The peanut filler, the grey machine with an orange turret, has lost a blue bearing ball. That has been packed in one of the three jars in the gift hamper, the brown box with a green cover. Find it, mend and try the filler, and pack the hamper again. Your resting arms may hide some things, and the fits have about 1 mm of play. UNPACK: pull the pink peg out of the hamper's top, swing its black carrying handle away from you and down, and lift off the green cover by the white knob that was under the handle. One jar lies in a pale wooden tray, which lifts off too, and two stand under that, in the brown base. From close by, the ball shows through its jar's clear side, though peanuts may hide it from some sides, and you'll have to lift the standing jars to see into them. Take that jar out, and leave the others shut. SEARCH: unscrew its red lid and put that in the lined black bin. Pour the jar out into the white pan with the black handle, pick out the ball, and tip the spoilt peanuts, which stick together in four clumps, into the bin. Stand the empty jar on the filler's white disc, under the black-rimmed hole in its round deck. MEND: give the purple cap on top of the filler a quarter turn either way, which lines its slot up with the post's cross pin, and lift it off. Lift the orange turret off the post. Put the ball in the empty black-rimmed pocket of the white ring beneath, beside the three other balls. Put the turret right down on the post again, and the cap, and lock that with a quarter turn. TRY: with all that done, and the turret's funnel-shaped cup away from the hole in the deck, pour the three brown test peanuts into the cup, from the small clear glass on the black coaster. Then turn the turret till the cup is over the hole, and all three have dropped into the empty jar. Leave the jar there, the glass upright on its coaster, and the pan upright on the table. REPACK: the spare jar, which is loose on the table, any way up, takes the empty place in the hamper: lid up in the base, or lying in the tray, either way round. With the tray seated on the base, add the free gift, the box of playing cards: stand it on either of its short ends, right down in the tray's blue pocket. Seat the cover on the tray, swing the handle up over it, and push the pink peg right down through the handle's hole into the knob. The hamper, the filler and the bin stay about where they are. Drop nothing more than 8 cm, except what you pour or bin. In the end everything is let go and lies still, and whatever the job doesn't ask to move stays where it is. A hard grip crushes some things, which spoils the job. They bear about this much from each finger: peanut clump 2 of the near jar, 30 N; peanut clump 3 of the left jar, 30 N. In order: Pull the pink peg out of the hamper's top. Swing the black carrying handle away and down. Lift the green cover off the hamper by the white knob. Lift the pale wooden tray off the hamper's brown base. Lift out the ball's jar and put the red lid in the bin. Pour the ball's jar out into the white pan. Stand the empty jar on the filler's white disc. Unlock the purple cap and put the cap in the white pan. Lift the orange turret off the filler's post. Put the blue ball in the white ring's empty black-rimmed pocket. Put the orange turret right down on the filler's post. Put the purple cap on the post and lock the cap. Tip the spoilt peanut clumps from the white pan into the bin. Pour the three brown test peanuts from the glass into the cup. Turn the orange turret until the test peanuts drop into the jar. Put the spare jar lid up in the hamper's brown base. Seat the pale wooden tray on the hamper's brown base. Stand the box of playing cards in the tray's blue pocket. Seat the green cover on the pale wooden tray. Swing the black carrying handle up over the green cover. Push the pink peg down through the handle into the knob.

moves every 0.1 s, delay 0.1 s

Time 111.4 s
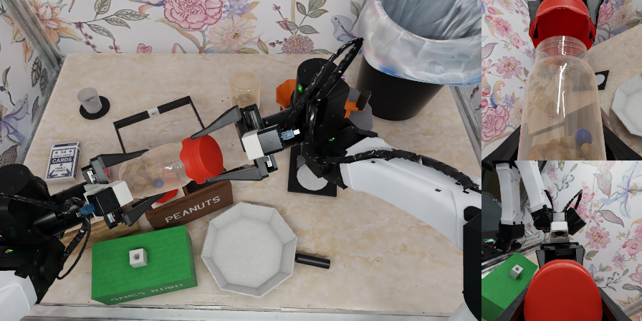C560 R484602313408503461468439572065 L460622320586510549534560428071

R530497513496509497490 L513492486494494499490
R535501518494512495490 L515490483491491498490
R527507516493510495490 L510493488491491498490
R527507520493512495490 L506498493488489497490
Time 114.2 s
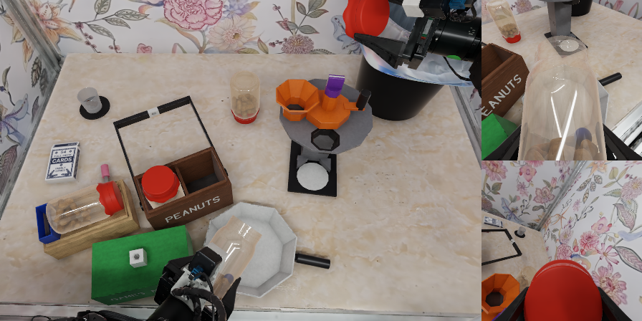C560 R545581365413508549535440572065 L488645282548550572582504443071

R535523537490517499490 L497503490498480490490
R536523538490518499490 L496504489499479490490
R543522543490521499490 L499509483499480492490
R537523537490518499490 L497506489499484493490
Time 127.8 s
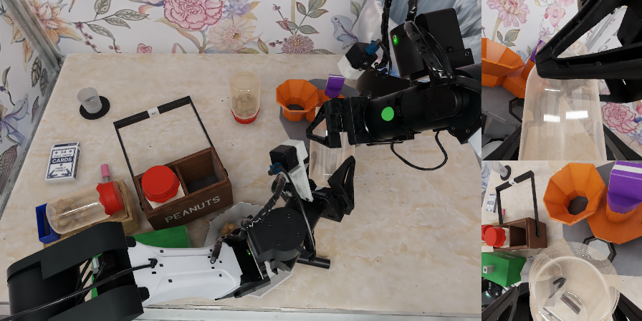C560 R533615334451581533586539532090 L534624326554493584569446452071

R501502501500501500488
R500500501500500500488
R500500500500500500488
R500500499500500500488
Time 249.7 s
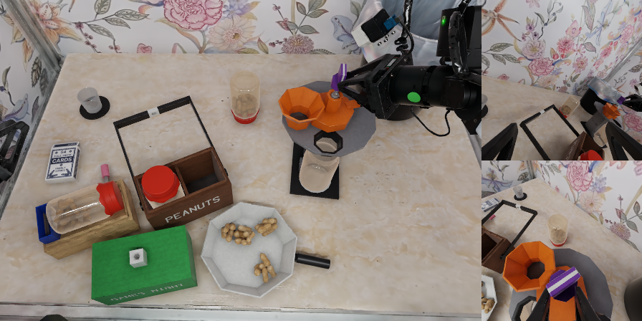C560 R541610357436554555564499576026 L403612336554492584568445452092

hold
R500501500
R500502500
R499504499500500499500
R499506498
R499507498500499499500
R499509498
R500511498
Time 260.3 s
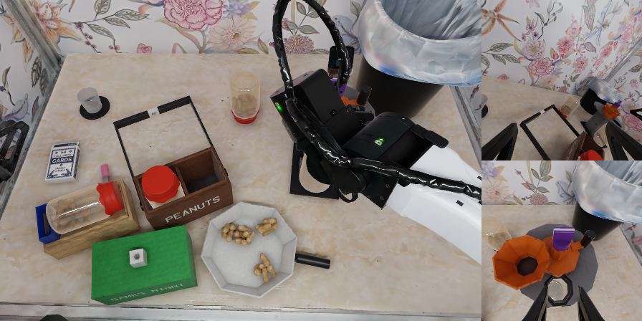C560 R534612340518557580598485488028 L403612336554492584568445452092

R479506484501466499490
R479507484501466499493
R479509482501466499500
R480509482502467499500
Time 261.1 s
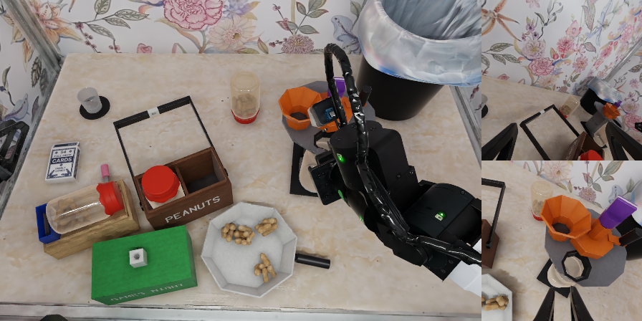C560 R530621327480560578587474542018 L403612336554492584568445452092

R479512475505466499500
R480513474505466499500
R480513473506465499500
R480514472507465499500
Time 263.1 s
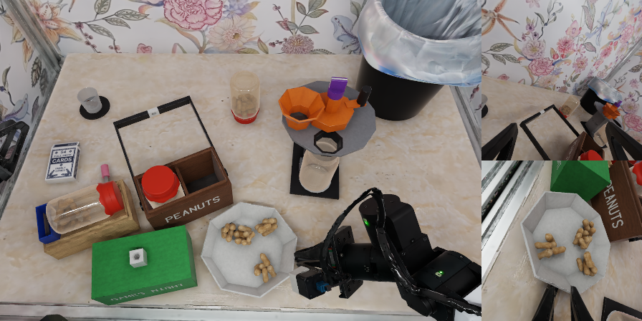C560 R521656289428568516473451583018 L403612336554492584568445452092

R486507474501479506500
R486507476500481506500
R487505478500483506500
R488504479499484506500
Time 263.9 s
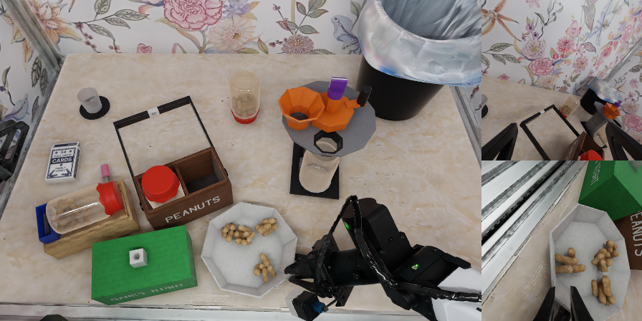C560 R517661285427568504456449574018 L403612336554492584568445452092

R490502482497489506500
R492500483497491506500
R494497484497493507500
R495496485497493507500
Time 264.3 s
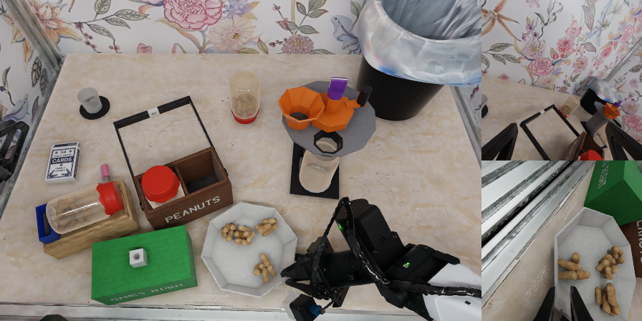C560 R516663284427569502453448572018 L403612336554492584568445452092

R495496484496493506500
R495496484496493506500
R496496486496494505500
R497497489497496505500
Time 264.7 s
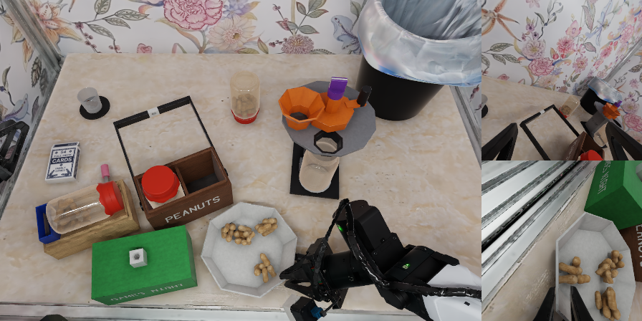C560 R515663283426567500453448571018 L403612336554492584568445452092

R497496493498497504500
R498497496
R499498499
hold
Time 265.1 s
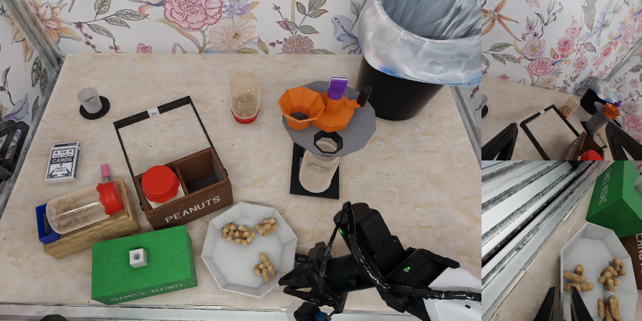C560 R515662280423564496452448571018 L403612336554492584568445452092

hold
hold
hold
R497503501
R493506500
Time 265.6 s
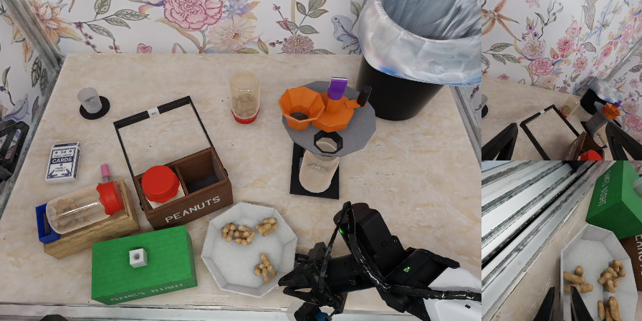C560 R514662280423564495452447570018 L403612336554492584568445452092

R488512499
R486517500
R487517502500504498500
R488513506501505498500
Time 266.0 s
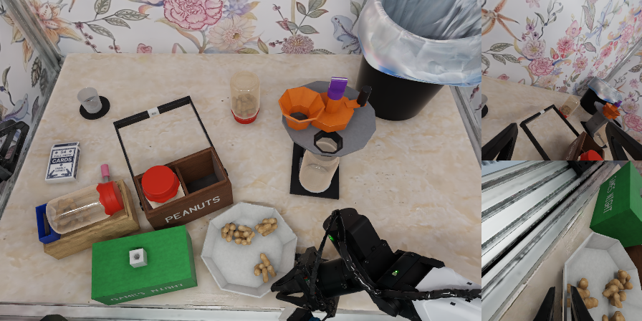C560 R511665278423563492450448569018 L403612336554492584568445452092

R489509507502505499500
R491509508501505499500
R493509507501505499500
R494510506501505498500
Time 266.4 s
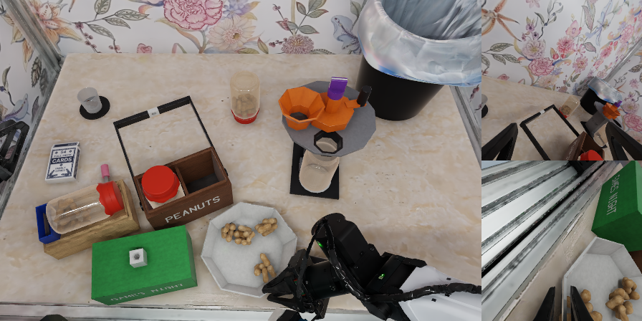C560 R507667278423563492450447569018 L403612336554492584568445452092

R495509505501504498500
R495509504501504498500
R497508505500504498500
R499506505500504498500
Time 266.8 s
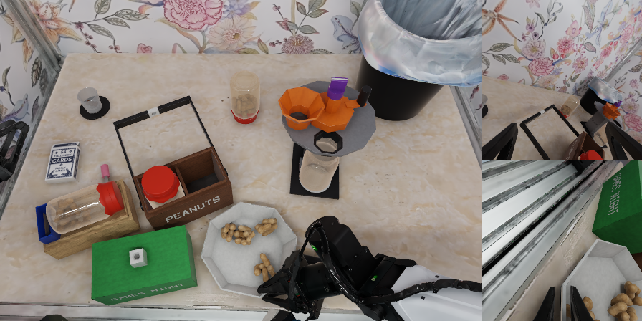C560 R505668278423563493451447569018 L403612336554492584568445452092

R501506505500504498500
R501505505500504498500
R502505504500504498492
R502506504500504497492
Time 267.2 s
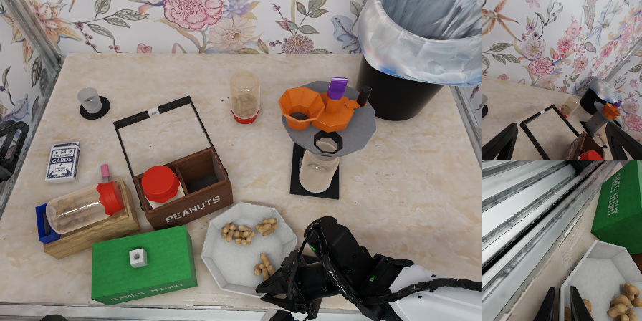C560 R505669278422563493451447569016 L403612336554492584568445452092

R502505503500503498489
R501504502500502498491
R501502501
R501502501
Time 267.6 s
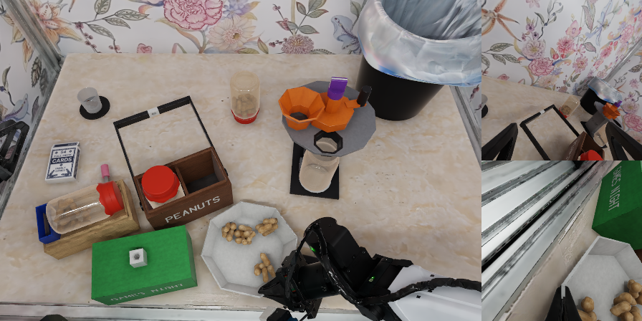C560 R505670279423564495452448571003 L403612336554492584568445452092

R501502501
R501502501
R501502501
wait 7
R501497500
R500493499500500501497
R500482499
R500471499
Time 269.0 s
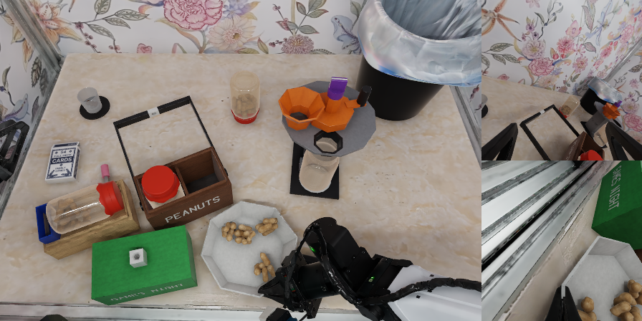C560 R505670279424564496452448571003 L403612336554492584568445452092

R499462500
R494454502501499504497
R490451504502499507497
R488449506504499510497
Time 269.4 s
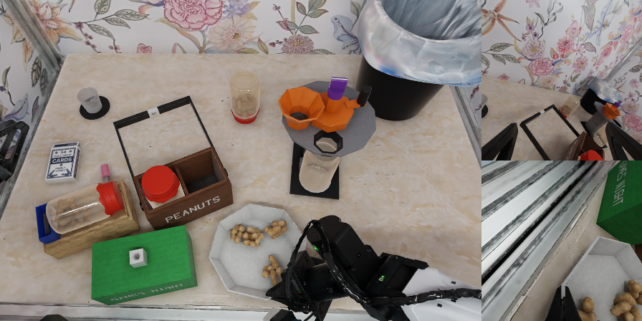C560 R508666277428570494450454574003 L403612336554492584568445452092

R488447507504500511497
R490444507504501512497
R494434510504503513497
R499425512504505515497
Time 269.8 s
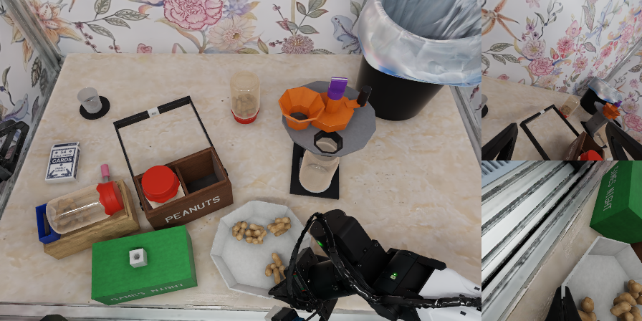C560 R509659277429570495451456575003 L403612336554492584568445452092

R508415516504508516497
R505430511503505515497
R510428508502505515497
R515426507500505515497
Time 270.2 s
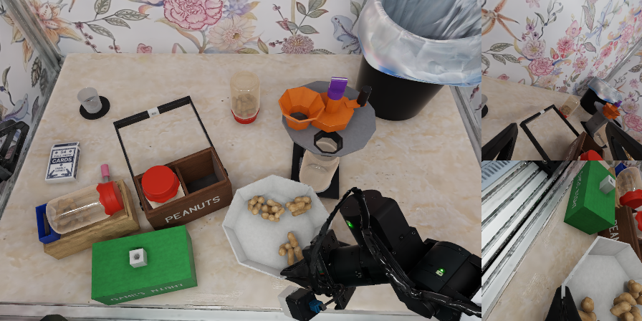C560 R515644282426567505462452580003 L403612336554492584568445452092

R523415511501508517497
R513425508505504517497
R513425505506502517497
R516427504505502516497
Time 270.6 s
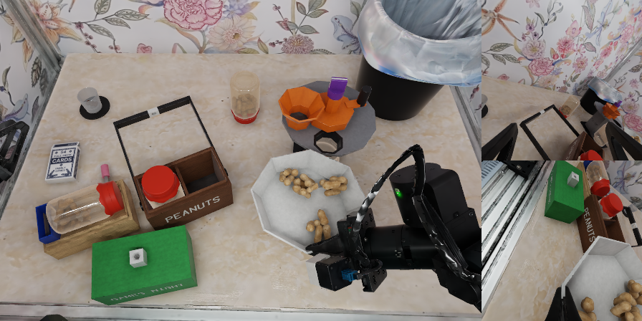C560 R523630288425564515477454586003 L403612336554492584568445452092

R523418513505506517497
R513429510508502516497
R511431508509500516497
R511432512507501515497
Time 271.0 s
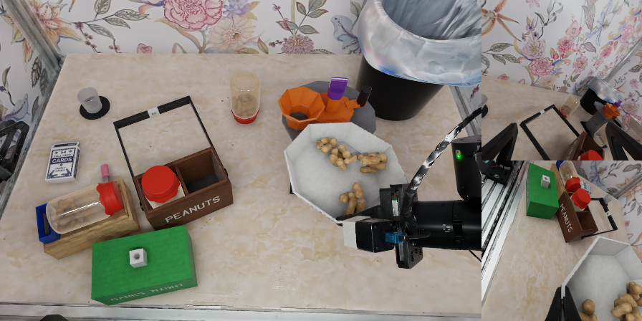C560 R532616295424560525493454589003 L403612336554492584568445452092

R517422523507506516497
R516417534510508516497
R512420535511507516497
R506431533510506515497
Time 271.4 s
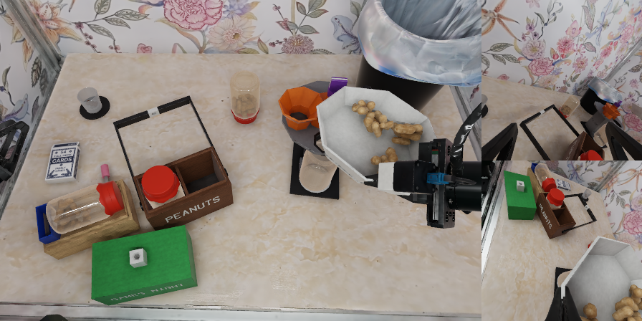C560 R540601306425556534509457590003 L403612336554492584568445452092

R502439531509505514497
R500443530509505513497
R497448521511503512497
R497449526512504511497
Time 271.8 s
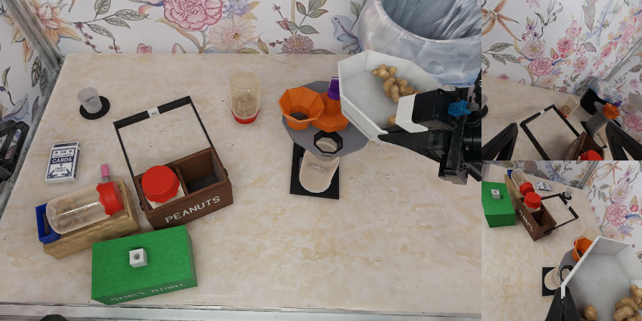C560 R544593318426554541521461590003 L403612336554492584568445452092

R498450530512505510497
R499447539513507510497
R498451531514505508497
R498452531514506508497
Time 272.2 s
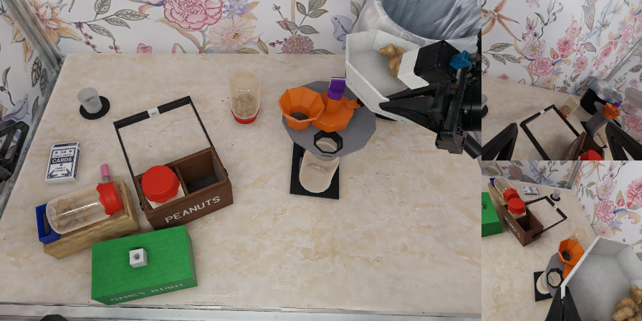C560 R545589330428551546533466588003 L403612336554492584568445452092

R498451534514507508497
R498449541515508508497
R496451532516505506497
R495451533516505506497
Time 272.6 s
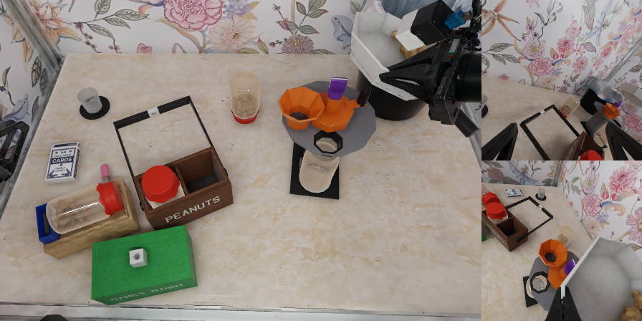C560 R546588341431551552543470585003 L403612336554492584568445452092

R495449535516505506497
R496446542516507507497
R496449532517505506497
R497449532517505506497
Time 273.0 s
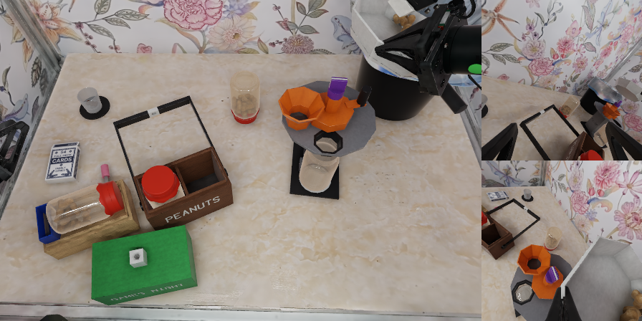C560 R547586354435550557551473582003 L403612336554492584568445452092

R498447533516505506497
R497443536518505506497
R498444535518504505497
R499446531517504505497
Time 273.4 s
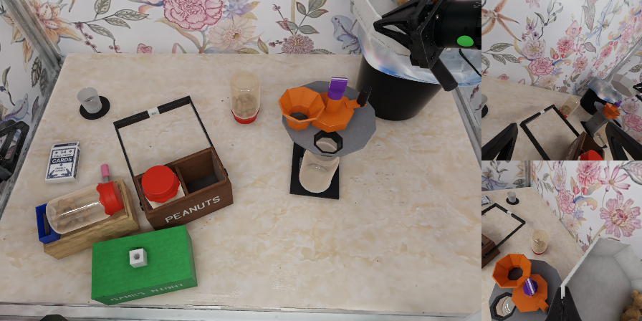C560 R548585363439550562557474578003 L403612336554492584568445452092

R500445526517502505497
R500446520516502506497
R502447517516501510497
R504446517517502514497
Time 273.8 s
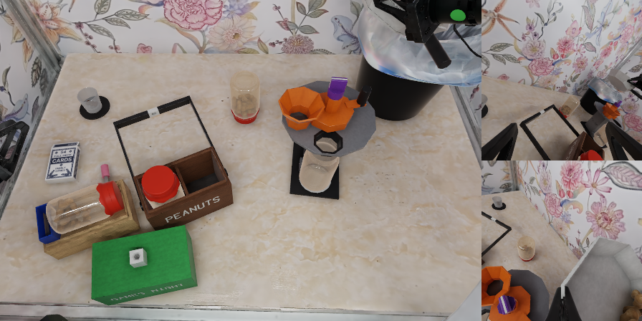C560 R549582374441547566562475574003 L403612336554492584568445452092

R507444522519503520497
R510438527522504524497
R513439530524504527497
R514437529525504528497
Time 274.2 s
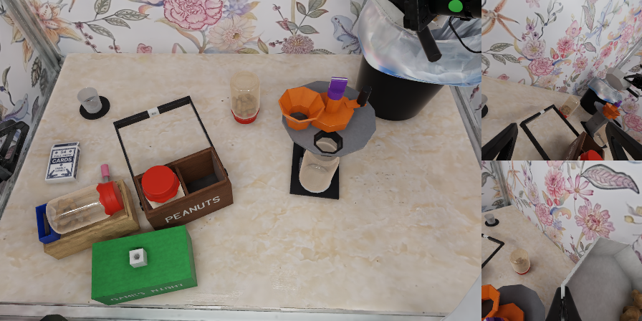C560 R553581383442536573574486566003 L403612336554492584568445452092

R514435525526503528497
R515431520528503528497
R517427512530503527497
R511428501529500520497
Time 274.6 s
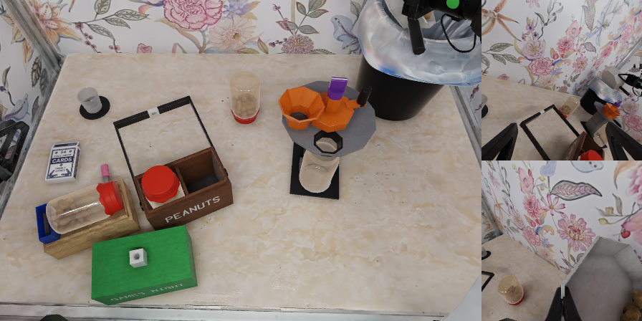C560 R559581393443520580582502558003 L403612336554492584568445452092

R513426496529501519497
R507428491528500512497
R512430487528502515497
R517431485528504517497
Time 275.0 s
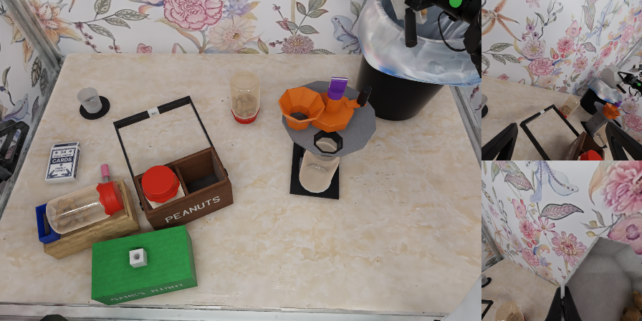C560 R562578397445502584583513554003 L403612336554492584568445452092

R524432482529506521497
R521429479528505516497
R514424476528503509497
R506423475527501503497
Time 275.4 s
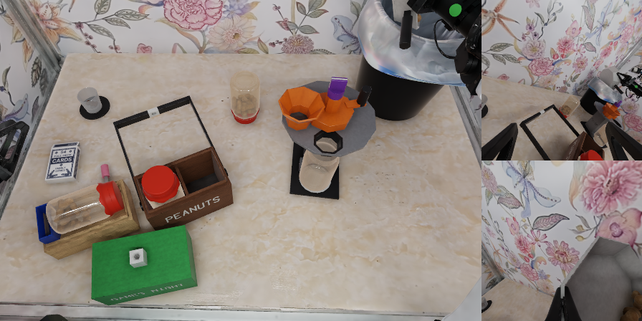C560 R568579399453490588584526548003 L403612336554492584568445452092

R501427474526500500497
R508430473526502506497
R508433474525502506497
R516436472526505511497
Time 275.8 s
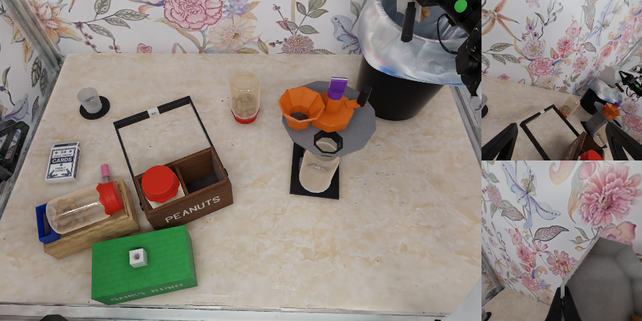C560 R570574398455482587583527549003 L403612336554492584568445452092

R522438470527507515497
R527439468528509520497
R528438465529509520497
R520437466527506514497
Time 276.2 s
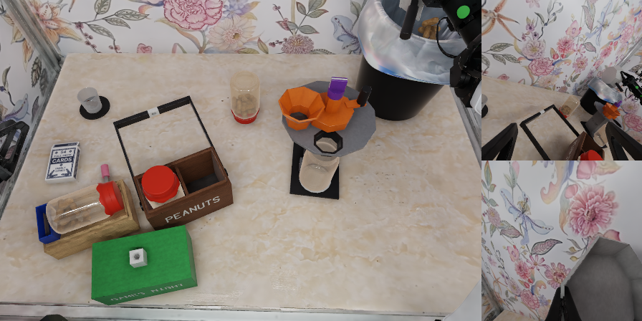C560 R575574397464471589582536545003 L403612336554492584568445452092

R514439467525504510497
R513442467524504509497
R513449467523504509497
R513455468521504510497
